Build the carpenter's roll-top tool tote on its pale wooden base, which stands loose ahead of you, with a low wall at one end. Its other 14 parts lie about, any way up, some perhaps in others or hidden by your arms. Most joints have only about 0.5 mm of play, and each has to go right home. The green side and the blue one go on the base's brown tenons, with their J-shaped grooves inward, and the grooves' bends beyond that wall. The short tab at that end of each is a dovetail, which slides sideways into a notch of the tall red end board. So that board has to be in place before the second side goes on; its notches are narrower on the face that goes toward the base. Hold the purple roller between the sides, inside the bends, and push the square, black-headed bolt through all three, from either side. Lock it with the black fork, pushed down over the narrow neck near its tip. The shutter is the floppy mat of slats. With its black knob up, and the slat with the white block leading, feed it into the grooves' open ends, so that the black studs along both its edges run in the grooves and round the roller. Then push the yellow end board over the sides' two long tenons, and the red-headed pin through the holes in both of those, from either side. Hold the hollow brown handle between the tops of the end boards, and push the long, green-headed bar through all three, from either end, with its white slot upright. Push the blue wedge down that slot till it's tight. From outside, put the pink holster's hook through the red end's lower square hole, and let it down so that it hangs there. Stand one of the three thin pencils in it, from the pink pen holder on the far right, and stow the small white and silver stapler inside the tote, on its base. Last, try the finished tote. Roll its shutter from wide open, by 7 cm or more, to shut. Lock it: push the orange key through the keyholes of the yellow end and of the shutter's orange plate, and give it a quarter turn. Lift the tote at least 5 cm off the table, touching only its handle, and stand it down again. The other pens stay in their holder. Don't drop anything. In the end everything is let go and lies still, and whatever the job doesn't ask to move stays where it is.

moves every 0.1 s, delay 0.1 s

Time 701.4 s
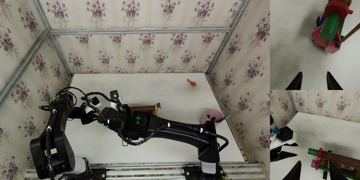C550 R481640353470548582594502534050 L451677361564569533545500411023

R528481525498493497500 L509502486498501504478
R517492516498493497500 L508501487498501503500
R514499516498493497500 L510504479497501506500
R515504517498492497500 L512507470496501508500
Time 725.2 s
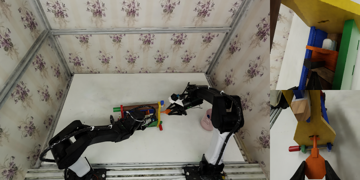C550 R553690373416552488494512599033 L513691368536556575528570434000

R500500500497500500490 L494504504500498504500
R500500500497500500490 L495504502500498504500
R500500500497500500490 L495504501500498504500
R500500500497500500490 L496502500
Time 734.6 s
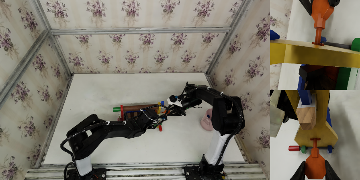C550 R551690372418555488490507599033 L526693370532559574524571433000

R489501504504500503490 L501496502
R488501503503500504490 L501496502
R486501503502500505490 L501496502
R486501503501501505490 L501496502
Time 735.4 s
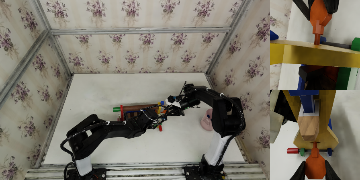C550 R549690372418557489490505599034 L525693371532559574524571434000

R483502504502500505490 L502496502
R482502503502499505490 L503496501
R483502503502499505490 L503496501
R484501502502499505490 L504496500501500497500
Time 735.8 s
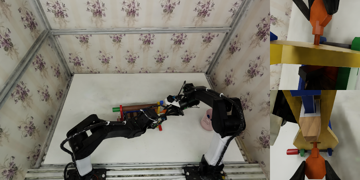C550 R548690372418557490491505600034 L525693371530559575524572434000

R485501501502499505490 L505496500501501497500
R485502500502498505490 L505496500501501497500
R486502500502498505490 L505496500501501497500
R486502500502498505490 L506496500501501497500
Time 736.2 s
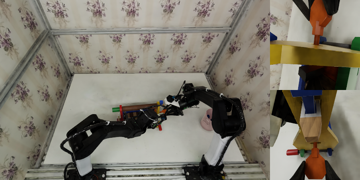C550 R548690372418557491492505600034 L524693371530559575524572435000

R486502500502498505490 L506496500501501497500
R486502501502498505490 L506496500501501497500
R486502501501498505490 L506496500501501497500
R486502501501498505490 L506496500501501497500
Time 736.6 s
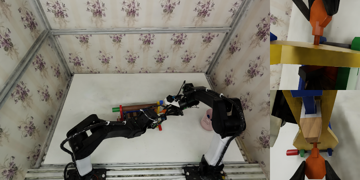C550 R548690372418557491492505600034 L524693371530559575524572435000

R486502501502498505490 L506496500501501497500
R486502501502498505490 L505496500501501497500
R486502501502498505490 L506496500501501497500
R486502501502498505490 L506496500501501497500
R486502501502498505490 L506496500501501497500
R486502501502498505490 L506496500501501497500
R486502501502498505490 L506496500501501497500
R486502501502498505490 L506496500501501497500
R486502501502498505490 L506496500501501497500
R486502501502498505490 L506496500501501497500
R486502501502498505490 L506496500501501497500
R486502501502498505490 L506496500501501497500
R486502501502498505490 L506496500501501497500
R490502501502498505490 L506496500501501497500
R493502502502498505490 L506496500501501497500
R496503502502498505490 L506496500501501497500
R499503502501498505490 L506496500501501497500
R501503503501498505490 L506496500501501497500
R504503503501498504490 L505496500501501497500
R504503505500499504490 L504496501501501497500
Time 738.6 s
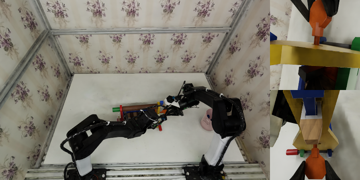C550 R548690371418557490490504599034 L525693370531559575524571434000

R503503506500500504490 L503496502501500497500
R502503507500500504490 L502496503501499497500
R501503507500500504490 L501496503501499497500
R500503507499501504490 L501496503501499497500
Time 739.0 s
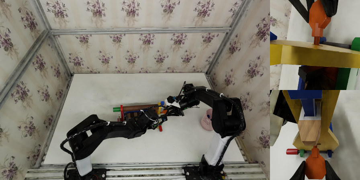C550 R548690371418557489489504599034 L526693370532559574523571434000

R499503506497501504490 L501496503501499497500
R498503506498501504490 L501496503501499497500
R497503506498501504490 L501496503501499497500
R496503506500501504490 L501496503501499497500
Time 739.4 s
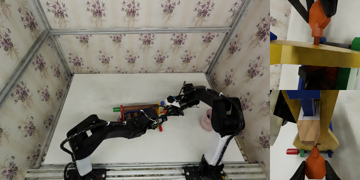C550 R548690371418557488488505599034 L526693370532559574523571434000

R495504506502501504490 L501496503501499497500
R495503506503501504490 L501496503501499497500
R494503506505501505490 L501496503501499497500
R493503505505501505490 L501496503501499497500
R493502505504501504490 L501496503
R495501506502501503490 L500496503
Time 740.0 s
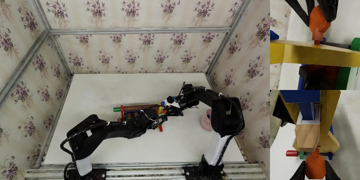C550 R547690371417555488488504599034 L526693370533559574524571433000

R497501506501501502490 L499496503
R497501506499501502490 L499497503
R497501506498502502490 L499497503
R495501506500501502490 L499497503
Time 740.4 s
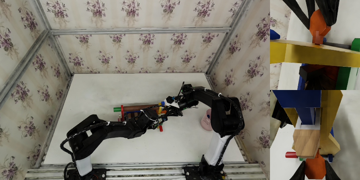C550 R546690371417555487488504599034 L526693370533558574525570433000

R494502506502501502490 L498498502
R492502505502501503490 L498499502
R490502505502501503490 L498499502
R489502504503500503490 L498499502
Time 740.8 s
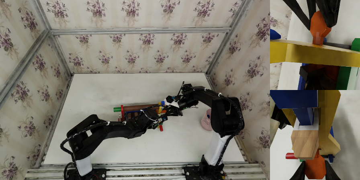C550 R546690371417555488489506599034 L526693371533558574525571434000

R488501503503500503490
R489501503503499503490
R489501502503499503490
R490501501503499503490
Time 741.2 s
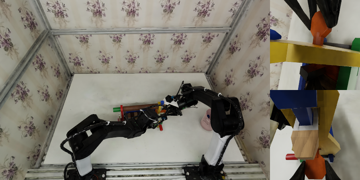C550 R546690372417555488490506599034 L526692371532557575526571434000

R490501501503499503490
R490501501504499503490
R491501501504498503490
R491502501504498504490
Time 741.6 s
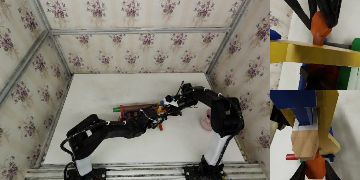C550 R546689372417555489490506599034 L526692371532557575526571435000

R491502501503498503490
R491502501503498503490
R491502501503498503490
R491502501503498503490
R491502501503498503490
R491502501503498503490
R491501501503498503490
R491502501503498503490
R491502501503498503490
R491502501503498503490
R496501501502499502490
R499500501501500500490
R502500501500501500490
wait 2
R501500502501500500514
R501500502501500500507
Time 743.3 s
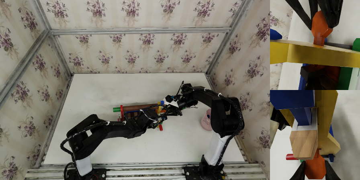C550 R545689371417554488490507599036 L526692371533557575526571435000

R501501503
R504507506504500495500 L500502498
R507511507504501493500 L498504497
R510513507503501493500 L497505497498500503500
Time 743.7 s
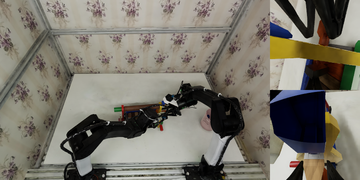C550 R543686370414549486489508599041 L527691372534555576528571436000

R510514507503501493500 L497505497498500503500
R510513505502501495500 L497505497499500503500
R509513504501501497500 L497505497499500503500
R509512502499501501500 L497505498499500503500
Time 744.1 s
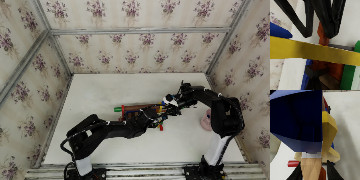C550 R544686371414550488489505599041 L527691372534555576528571436000

R506510500498500507500 L497505497499500503500
R503509498496500511500 L497505498499500503500
R500507496495500515500 L497505498499500503500
R498505495494500517500 L497505498498500503500
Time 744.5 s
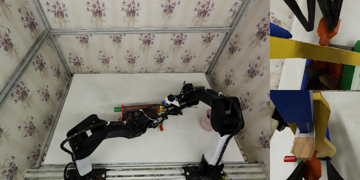C550 R546688373412547489489502599041 L527691371534555576528571436000

R496505494494499517500 L497504498
R496505494493500516500 L497503499
R496505493493500515500 L497501501
R497502494494500511500 L497500503
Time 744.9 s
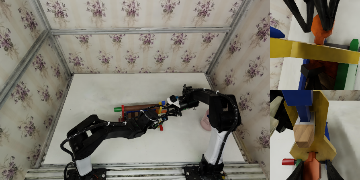C550 R545689373408536488488501599041 L527692370534557575526571434000

R498501494494501509500 L497500503
R499501494494501506500 L497500503
R499501494493501506500 L497500503
R499502494493501505500 L497500503
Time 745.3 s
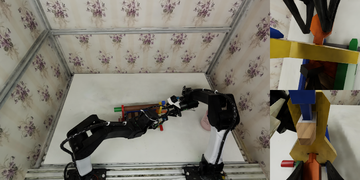C550 R545689373406533488487500599041 L527692370534558575525571434000

R499502494493501505500 L497500503
R500502495493501504481 L498500502
R500502496495501502481
R500501498497501501489
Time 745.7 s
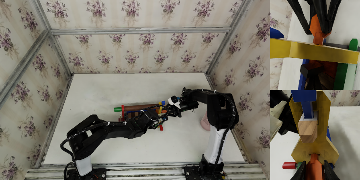C550 R545689372405529487488504599028 L527692370534558575525571434000

R500504497
R500504497
R500504498
R500504498
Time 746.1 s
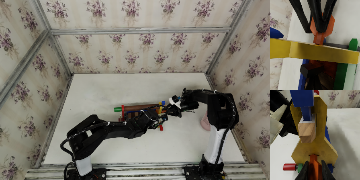C550 R545689372404526488489504599023 L527692370534558574525571434000

R501504498
R500504498501499498500
R500504498504499498500
R500504498508499498500
R500504499513499499500
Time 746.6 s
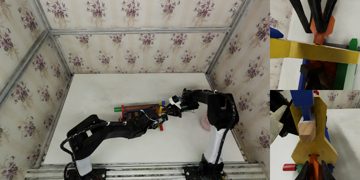C550 R545689372404525489489504599022 L527692370534558574525571434000

R500503499518499498500
R500503500521499498500
R500504501523499498500
R500504502523499498500
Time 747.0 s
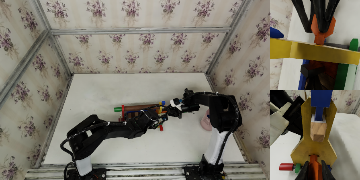C550 R545688372403524493490488599022 L527692370534558574525571434000

R500504503524499498500
R500504503524499498500
R500504504524499498500
R500504504525499498500
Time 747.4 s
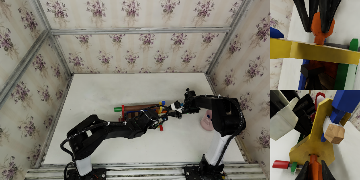C550 R545688371403523498490470595022 L527692370534558574525571434000

R500504505526499498500
R500504505527499498500
R500504505526500498500
R500504506527500498500
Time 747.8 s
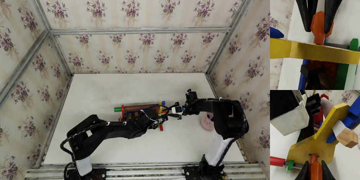C550 R545688371402522501491454588022 L527692370534558574525571434000

R500503506527500498500
R500503507526500498500
R500503507526500498500
R500503508526501498500
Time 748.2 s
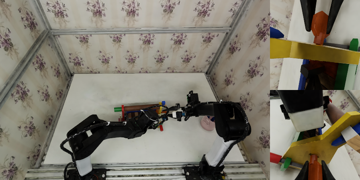C550 R545688371402519505492437577022 L527692370534558574525571434000

R500503508527501498500
R500502509528502498500
R500502509527502498500
R500502510527502498500
